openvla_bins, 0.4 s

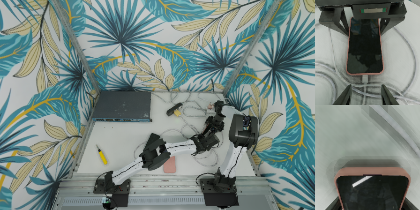R 413 176 992, 0 63 77, 77 49 -40, 74. L 334 233 901, 47 -3 88, 76 52 -39, 40. Camera 897, 1 -62 -78

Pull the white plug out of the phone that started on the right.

130 114 108 153 145 115 163 132 125 131 128 128 128 108
